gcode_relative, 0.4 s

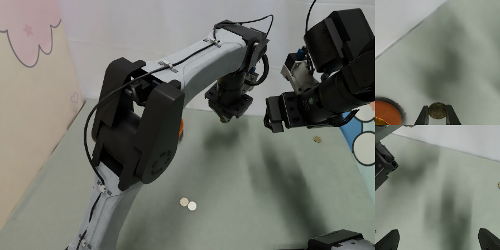R 264 -185 195, 36 3 -93, 8 -100 0, 88. L 352 -78 99, 7 -9 -99, -70 -71 2, 21. Camera 3 49 561, 57 -4 -82, -4 -100 1

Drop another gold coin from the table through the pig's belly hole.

T1 G91 G1 X0.0 Y0.0 Z0.0 A0.0 B0.0 C0.0 S87.6
T2 G91 G1 X5.3 Y92.3 Z16.7 A-0.9 B-0.9 C11.8 S10.8
